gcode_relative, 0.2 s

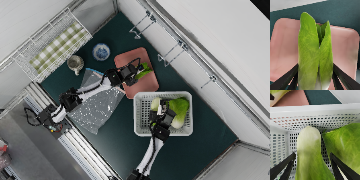R 519 -92 99, 33 32 -89, 70 -72 0, 90. L 555 187 58, 48 -13 -87, -24 -97 1, 72. Camera 420 9 1398, 6 8 -100, 74 -67 -1

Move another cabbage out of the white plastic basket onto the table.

T1 G91 G1 X2.2 Y2.6 Z-7.3 A0.0 B0.0 C0.0 S90.3
T2 G91 G1 X0.0 Y0.0 Z0.0 A0.0 B0.0 C0.0 S32.0
